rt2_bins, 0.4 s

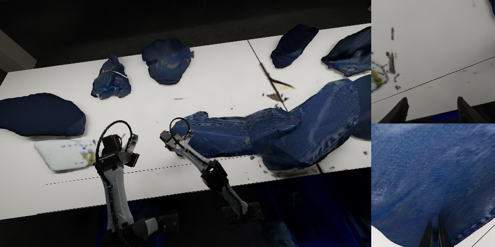R 411 30 63, 25 -29 -92, -72 -69 2, 9. L 349 320 227, 33 8 -94, -43 -87 -23, 65. Camera 119 14 967, 45 -1 -89, -13 -99 -6

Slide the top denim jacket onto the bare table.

0 129 128 128 129 127 127 255 128 128 128 128 128 128 78
